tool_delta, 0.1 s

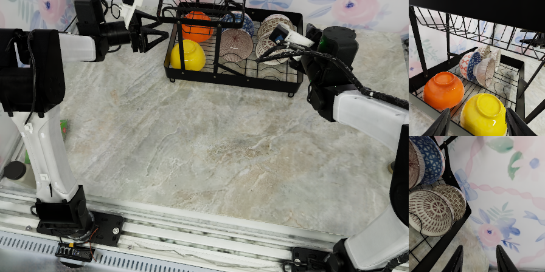R 251 523 523, 0 27 96, 44 -87 24, 39. L -125 573 600, 95 13 30, 32 -16 -94, 63. Camera 718, 0 91 42, 100 0 0

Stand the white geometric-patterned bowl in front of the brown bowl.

R498489505504500499501 L500500500500500500501
